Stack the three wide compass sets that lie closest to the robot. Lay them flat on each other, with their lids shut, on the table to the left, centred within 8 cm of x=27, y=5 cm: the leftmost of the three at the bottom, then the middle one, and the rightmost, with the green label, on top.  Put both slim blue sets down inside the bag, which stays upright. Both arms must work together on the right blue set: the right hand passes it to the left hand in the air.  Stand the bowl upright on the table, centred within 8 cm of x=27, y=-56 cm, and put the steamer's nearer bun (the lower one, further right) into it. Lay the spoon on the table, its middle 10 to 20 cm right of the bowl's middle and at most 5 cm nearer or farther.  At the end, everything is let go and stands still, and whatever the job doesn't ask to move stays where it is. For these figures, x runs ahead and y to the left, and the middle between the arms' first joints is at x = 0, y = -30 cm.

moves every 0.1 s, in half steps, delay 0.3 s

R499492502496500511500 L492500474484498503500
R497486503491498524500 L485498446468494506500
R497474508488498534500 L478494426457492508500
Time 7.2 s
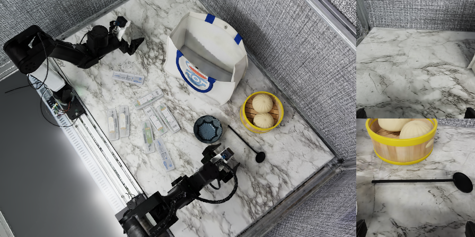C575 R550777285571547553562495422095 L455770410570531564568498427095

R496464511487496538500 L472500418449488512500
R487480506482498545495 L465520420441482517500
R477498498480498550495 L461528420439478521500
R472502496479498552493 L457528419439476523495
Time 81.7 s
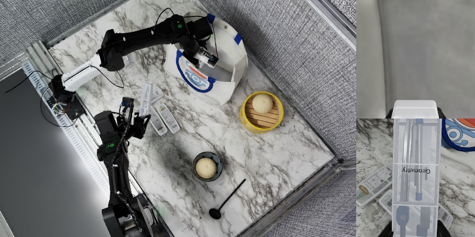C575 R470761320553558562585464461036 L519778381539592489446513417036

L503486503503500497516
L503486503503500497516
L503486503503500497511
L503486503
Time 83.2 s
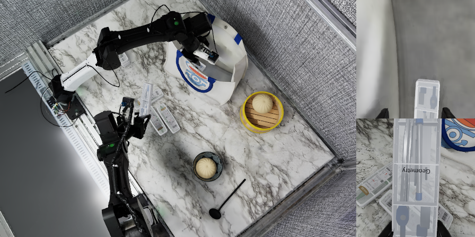C575 R470761320553558562585465461036 L522764382551586493447524419051

L521342507512504455500
L510324508515500452500
L499316508516498450500
L497348509513496458500
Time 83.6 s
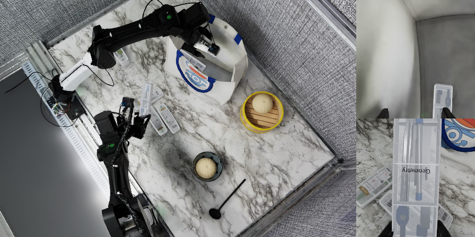C575 R470761320553558562585465461036 L525751383562578496450535421051

L467356503513488464500
L437372497510480472500
L417400487502474482507
L419404484499472485507
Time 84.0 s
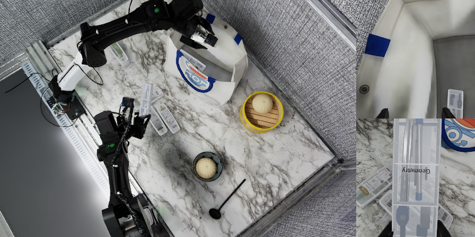C575 R470761320553558562585465461036 L524734382573568500457546423051

L425420477496470488500
L427450474489468496500
L423474470482466504500
L433480478482468504500
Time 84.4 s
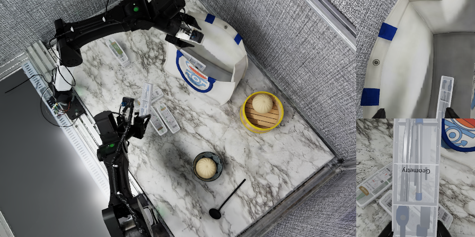C575 R470761320553558562585465461036 L509725379573568507465545418058

L430484475476466506505
L425488471472462507505
L424490464468458508500
L426490463466456507500
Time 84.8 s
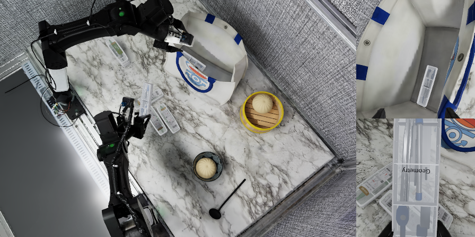C575 R470761320553558562585465461036 L499725373567573510474536410060

L434490466464454506500
L441496470464452506500
L446498472463450508500
L451500472464450506500
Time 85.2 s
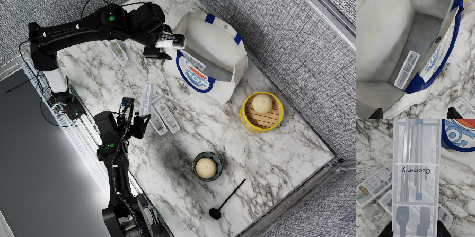C575 R470761320553558562585465461036 L489727365560580508488519402062

L455498471466450507500
L455498471466450507500
L459494473466450505500
L460496475466448505500
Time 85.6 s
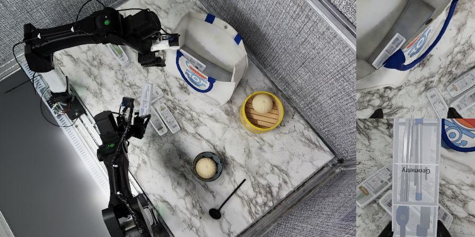C575 R470761320553558562585465461036 L483730359552585505509500400062

L462496476468448506500
L466496475468448506500
L469498474468448508500
L469498474468448508500
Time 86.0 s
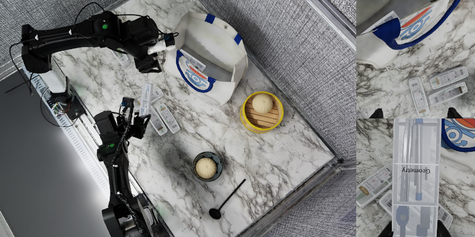C575 R470761320553558562585465461036 L479731355545589502532486406062

L470498472469448508500
L470500472469450510500
L470500472469448510500
L471502475471448511500
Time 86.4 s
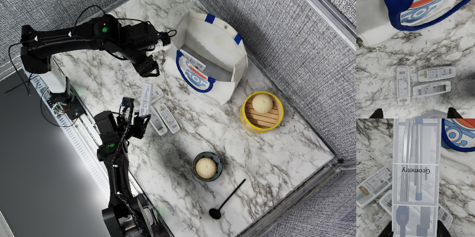C575 R470761320553558562585465461036 L476733351539592499554476419062

L477498481478462507500
L479496482481464506500
L480496484483466507500
L480498484485466507500
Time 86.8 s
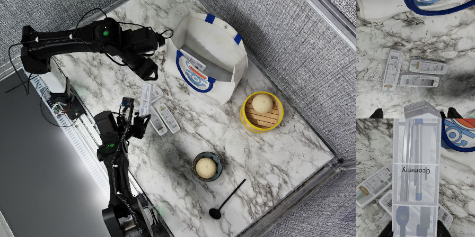C575 R470761320553558562585465461036 L474735347534594494572470437062

L483494488488476504500
L484496490490476505500
L483498489489474507500
L481500487487472506500
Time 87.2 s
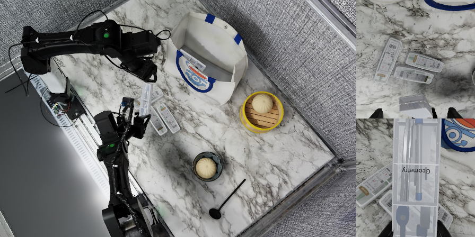C575 R470761320553558562585465461036 L473736345531595491581469450062

L483500488489474507500
L486498493492482506500
L489490496496488501500
L492490499498492499500
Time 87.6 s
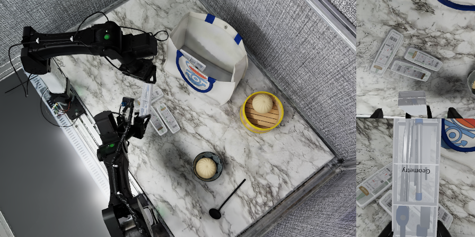C575 R470761320553558562585465461036 L472737343528595489587470461062

L492490499
L492490499
L492490499
L492490499
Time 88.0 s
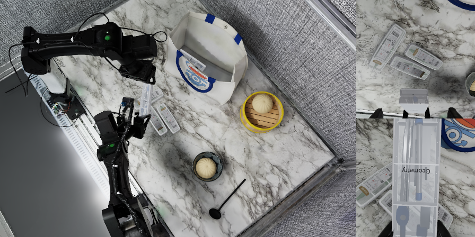C575 R470761320553558562585465461036 L472737343527595489589470465062

L493490502
L493490502
L493492502
L494492500
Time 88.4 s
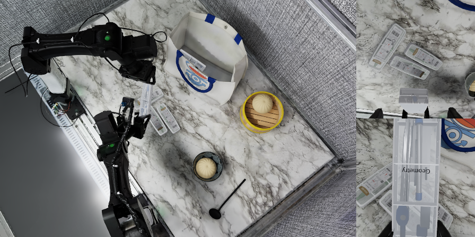C575 R470761320553558562585465461036 L472737342527595489589470466062

L496492501
L496492501
L496492501
L496492501
L496492501
L496492501
L496492501
L497496501
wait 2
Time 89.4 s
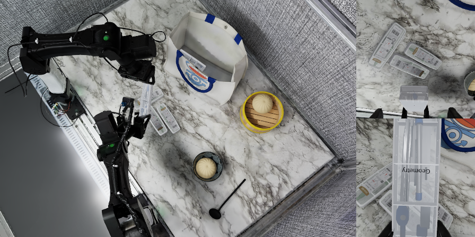C575 R470761320553558562585465461036 L471736342528595489589469466062

hold
L503518497
L505532491
L508538488
L516530491
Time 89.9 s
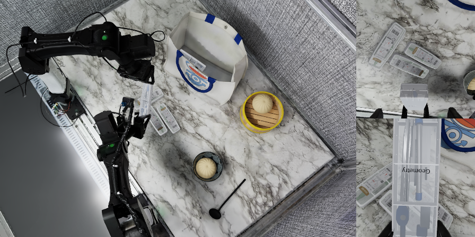C575 R470761320553558562585465461036 L471736342528595488589470466062

L521520495503500492500
L520514497503500492500
L520512499503500492500
L516508502503498492500
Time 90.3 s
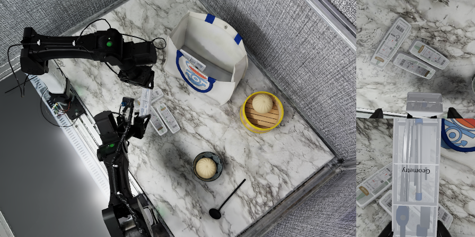C575 R470761320553558562585465461036 L470743340525596488590473466062

L515510501504498495500
L515510501504498495500
L513512498504500495500
L512510502
